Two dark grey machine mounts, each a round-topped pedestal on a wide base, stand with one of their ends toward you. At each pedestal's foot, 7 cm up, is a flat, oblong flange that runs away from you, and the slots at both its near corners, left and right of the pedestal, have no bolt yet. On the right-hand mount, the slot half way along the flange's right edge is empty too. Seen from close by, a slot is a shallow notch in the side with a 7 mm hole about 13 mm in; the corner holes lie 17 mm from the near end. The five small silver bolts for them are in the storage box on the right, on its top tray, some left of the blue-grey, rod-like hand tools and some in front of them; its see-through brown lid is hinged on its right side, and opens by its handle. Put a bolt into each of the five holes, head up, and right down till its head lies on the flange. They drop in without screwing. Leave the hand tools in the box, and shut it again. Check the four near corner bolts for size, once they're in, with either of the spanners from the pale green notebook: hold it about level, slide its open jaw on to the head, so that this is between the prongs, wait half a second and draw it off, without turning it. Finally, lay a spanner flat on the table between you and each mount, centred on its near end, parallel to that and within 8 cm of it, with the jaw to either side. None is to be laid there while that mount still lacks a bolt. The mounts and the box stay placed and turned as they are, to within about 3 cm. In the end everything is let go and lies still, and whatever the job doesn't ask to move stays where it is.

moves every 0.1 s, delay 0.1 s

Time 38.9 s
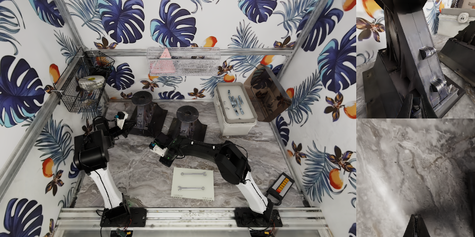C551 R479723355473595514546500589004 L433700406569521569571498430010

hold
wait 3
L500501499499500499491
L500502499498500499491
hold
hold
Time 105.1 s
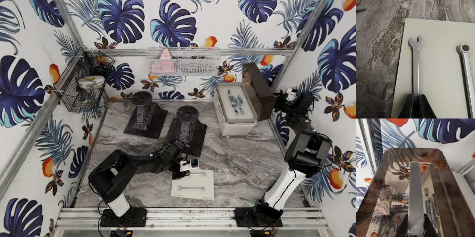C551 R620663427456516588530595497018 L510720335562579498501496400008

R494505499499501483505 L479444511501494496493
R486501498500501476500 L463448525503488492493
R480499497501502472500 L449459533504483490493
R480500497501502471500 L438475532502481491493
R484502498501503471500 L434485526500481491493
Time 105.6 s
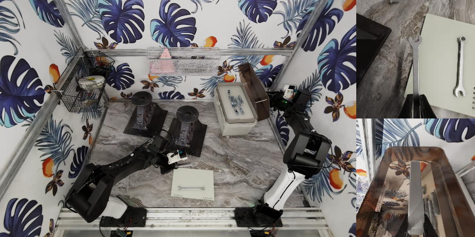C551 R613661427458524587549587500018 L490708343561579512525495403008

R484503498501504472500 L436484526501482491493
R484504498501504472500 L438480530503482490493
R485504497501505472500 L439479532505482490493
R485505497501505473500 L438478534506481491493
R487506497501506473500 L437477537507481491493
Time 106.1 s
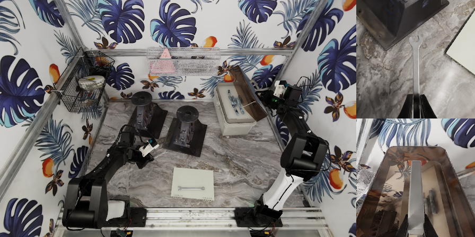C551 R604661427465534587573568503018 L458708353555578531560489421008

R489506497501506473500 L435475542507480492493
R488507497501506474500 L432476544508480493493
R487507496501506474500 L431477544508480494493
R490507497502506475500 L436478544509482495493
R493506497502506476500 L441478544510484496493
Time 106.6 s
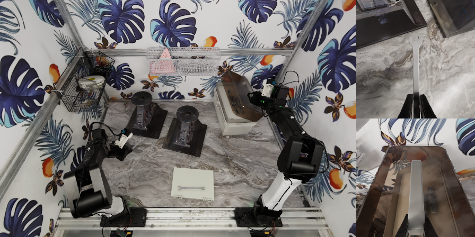C551 R594665427476542588591541505018 L428706366543577547583486447008

R493507496502506477500 L465482542510491496493
R491507496503506477500 L483485542510497497493
R492507496503505479500 L498487537509501498493
R493506496503505481500 L503487533509503498493
R496505496503505485500 L503485527510503499493
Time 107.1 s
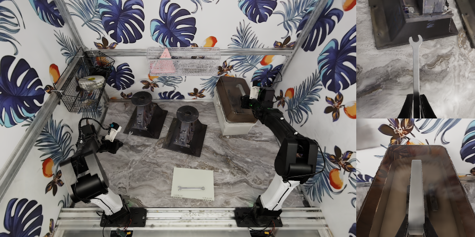C551 R587670426488546588599513506018 L420707374540576551588483455008

R496504496503504488500 L500484523510503499493
R497502496503504492500 L499483520510502499493
R498500495502504495500 L499483519509503499493
R500498495502503498500 L499483519509503499493
R501496496502503500500 L499483519509503500493
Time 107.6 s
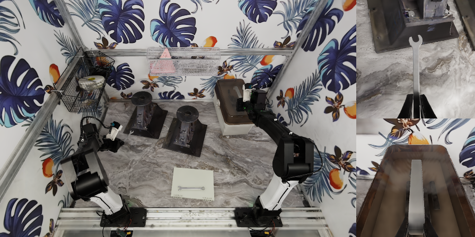C551 R585673426495547588600500506018 L420707376540575552588484455008

R501496496502503501500 L501485515508503499493
R501496495502503501500 L502490509506502499493
R501496495502502501500 L503495505503502499493
R501496495502502501500 L502498502
R501496496
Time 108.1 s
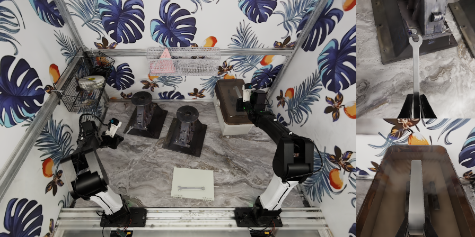C551 R585673426495546589600500506018 L420703380542571556587486452008

R500496496
R500496496
R501496496
R501497496
R501497496
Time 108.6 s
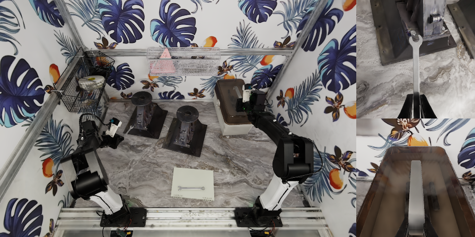C551 R585673426496545589600500505018 L420703380542571556587486452008

R501497496
R500496496499501501523
R501496496499501501523
R502499497498500500515
R504507499497500499500
R504504493495500499500
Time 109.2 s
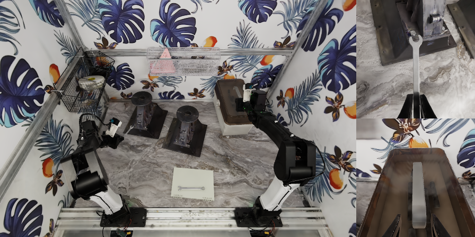C551 R584671424496546589600501504039 L420703380542571556587486452008

R504495486495500498500
R502486472495500498500
R500480461495500498500
R491497446489499498500
R483517436483497497500
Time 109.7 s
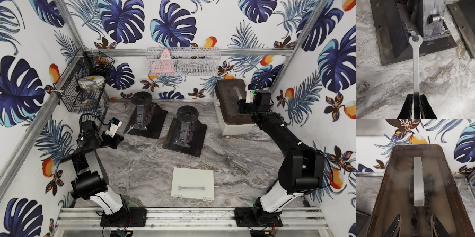C551 R583663411496549587600501504039 L420703380542571556587486452008

R478535429478497497500
R479542427476497497500
R481540427476498497500
R482536427477498497500
R481536427476498497495
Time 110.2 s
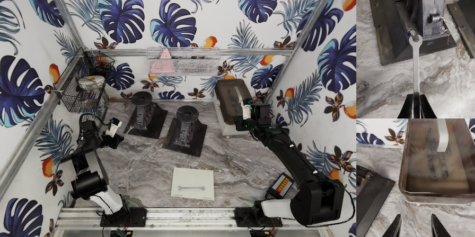C551 R572672382491568573599502510039 L420703380542571556587486452008

R480538427475497497495
R476543432473495496495
R473547435471492495500
R472557451466490491500
R473565465462488488500
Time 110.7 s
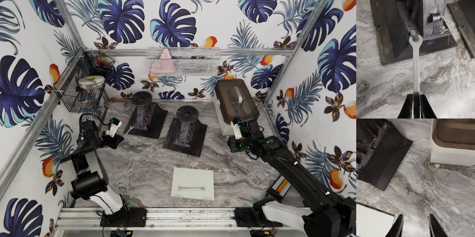C551 R559683356486586550598504521034 L420703380542571556587486452008

R479570495460490486494
R482564518461491486494
R485550531469493490500
R487541532475493493500
R494531522481493495500
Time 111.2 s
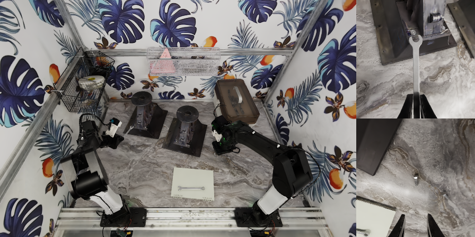C551 R551707362500600507596498528029 L420703380542571556587486452008

R496526514483494496500
R499522507486494497500
R499519505488495498500
R502516501490496499500
R503513498491497499500
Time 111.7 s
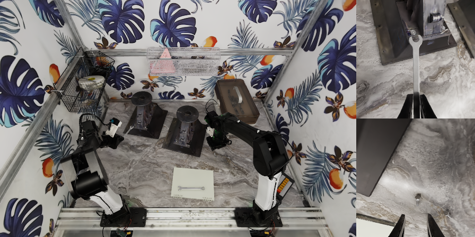C551 R548713368503600498595497531029 L420703380542571556587486452008

R504511496492497499500
R503511496493497499500
R503511497493497499500
R503511497493497499500
R503510497494498500500
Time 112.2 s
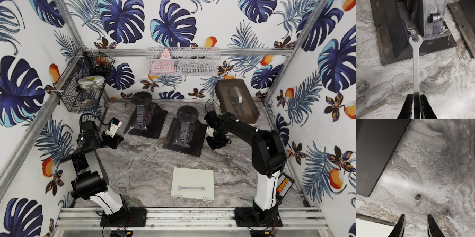C551 R549715368504600494594498533029 L420703380542571556587486452008

R502506497496499500500
R501502498
hold
hold
hold
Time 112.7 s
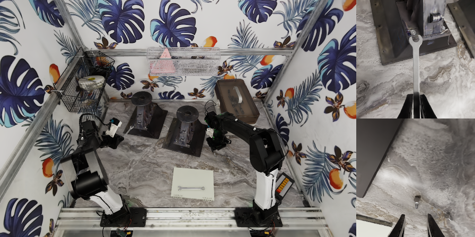C551 R549716367504600491594499534029 L420703380542571556587486452008

hold
R500508501501500500500
R500515501502499501500
R501520500
R502524497500499500500
R501520499
R501517501
R501515499
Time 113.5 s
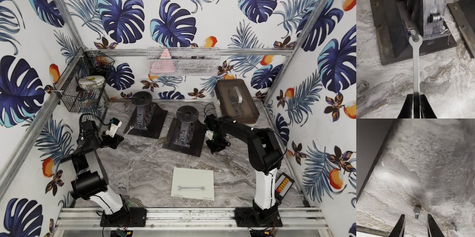C551 R549722367504600491594499535029 L420703380542571556587486452008

R502514498500500500500
R502511497
R502508498
R502506498
R502505498
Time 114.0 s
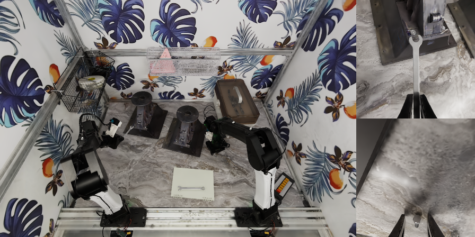C551 R549724367504600492594499535029 L420703380542571556587486452008

R502505497
R502505497
R502504498
R501502500
hold
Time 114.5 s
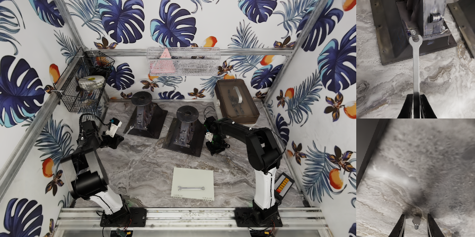C551 R550725367504600491594499535029 L420703380542571556587486452008

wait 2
R501502499
R501502499
R501502499
R501502499
R501502499
R501501499
R501501499500501499472
R501501498500501499472
R502500494498500499488
R505500490496500498491
R501488500500501499491
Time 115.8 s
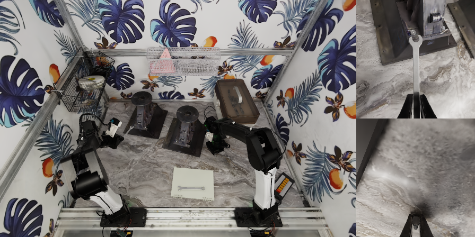C551 R550725367504600492594499535010 L420703380542571556587486452008

R497476510505502501491
R490455512517503505491
R483435515530504510491
R480429507541504513491
R477433500547504515491
R475446497548504515491
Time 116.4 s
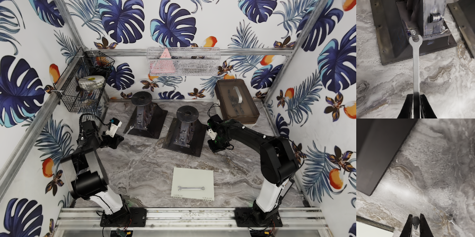C551 R547709364494598519594500534010 L420703380542571556587486452008

R473452502548506516491
R467451511550506518491
R462446516552506520491
R456445520552506521491
R451443522552506523491
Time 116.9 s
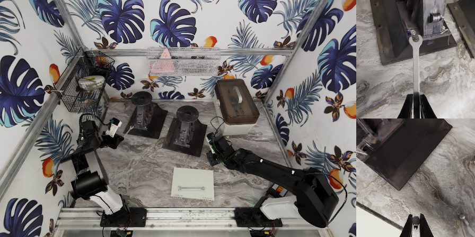C551 R537703356479575563593494537010 L420703380542571556587486452008

R447442523551505526491
R445442521549505529491
R451453522541504525491
R457460521534503523491
R469465523525504519491
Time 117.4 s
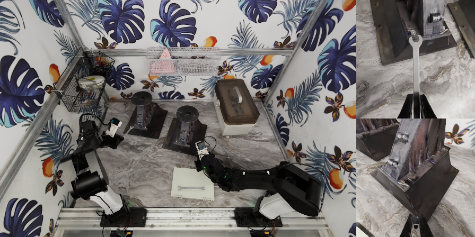C551 R518703361467537587592493538010 L420703380542571556587486452008

R479469523519504516491
R486470521514504513491
R488471520511504512491
R490470517509504511491
R491470513508503510491
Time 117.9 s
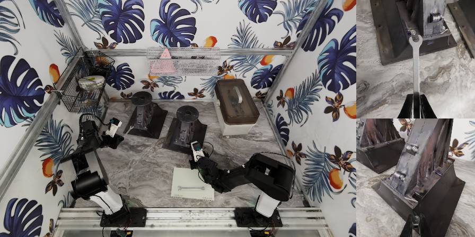C551 R515703365467528590593494537010 L420703380542571556587486452008

R492472509507502509491
R492475508506502508491
R493476508506502508491
R493476508506502508491
R494479507505502507491
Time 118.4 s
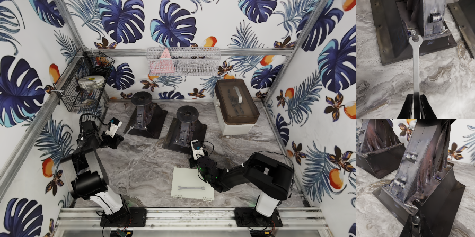C551 R514700366466524591593496536010 L420703380542571556587486452008

R497486505503502504491
R500493502
R501498500
hold
hold
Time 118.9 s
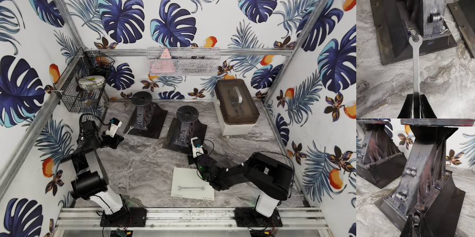C551 R513696367467520592594499534010 L420703380542571556587486452008

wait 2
R496501505
R493502510500499501491
R492503514
R492509515
R493511511
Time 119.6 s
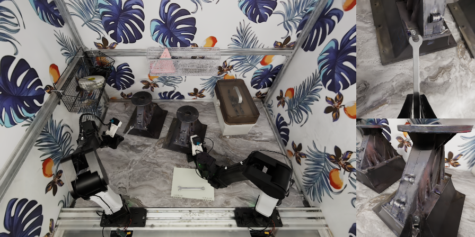C551 R512696371469519593595500532010 L420703380542571556587486452008

R493511508
R494509504
R495509502
R495509501
R496510500500498499491
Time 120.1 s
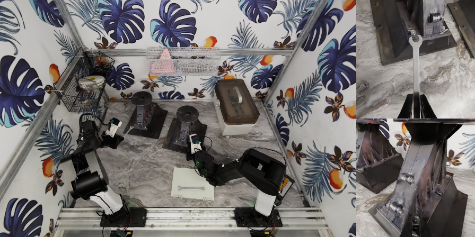C551 R511698373468519593595500532010 L420703380542571556587486452008

R496509500
R496507500
R496505500
R496505500
R496506500
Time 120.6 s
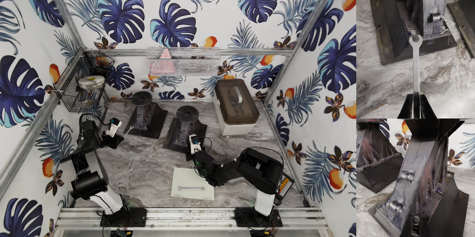C551 R511699373468519593595500532010 L420703380542571556587486452008

R496506500
R497505500
R498502500
hold
hold
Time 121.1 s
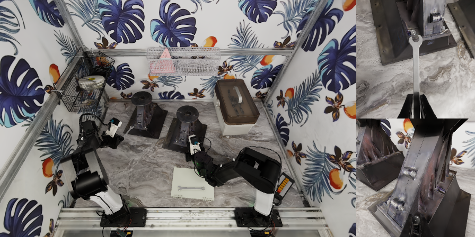C551 R510700373467520592594499534010 L420703380542571556587486452008

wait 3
R500501500499500499491
R500502499
R500503499
R500503498
R500503498
R500503498
R500503498
R500503498
R500503499
R500503499
R500502499
hold
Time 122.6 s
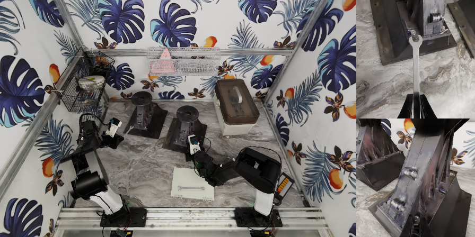C551 R510701373467521592594498534010 L420703380542571556587486452008

hold
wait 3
R499499500499499500491
R499499499
hold
R499497499
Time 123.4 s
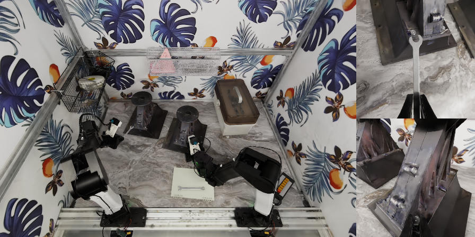C551 R511701373467522592594497534010 L420703380542571556587486452008

R499497500
R499497500
R499497500
R500497500
R500497500
R500497500
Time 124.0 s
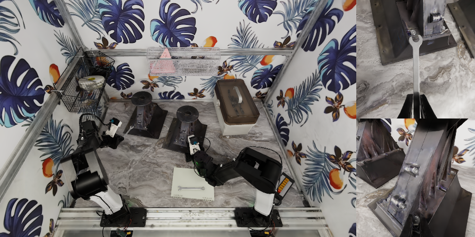C551 R510701373467523592594497535010 L420703380542571556587486452008

R500498500
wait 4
R500500500
R499502500
R499503500500499500491
R500506501
R500508500
R499509500
